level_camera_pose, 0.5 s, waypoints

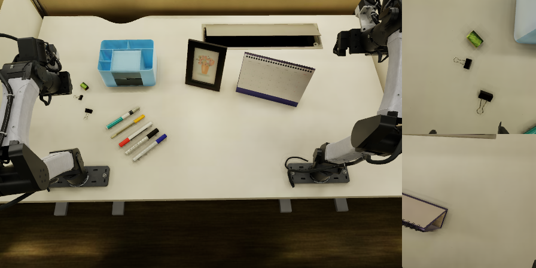R 445 674 588, 0 89 46, 100 -2 4, 92. L -431 810 541, -6 89 45, 99 1 12, 44. Camera 972, 1 91 42, 100 -1 0
R611668397500589546600498504092 L392703385494589545599501512044

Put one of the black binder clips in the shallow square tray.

L395699383502588547599492511044
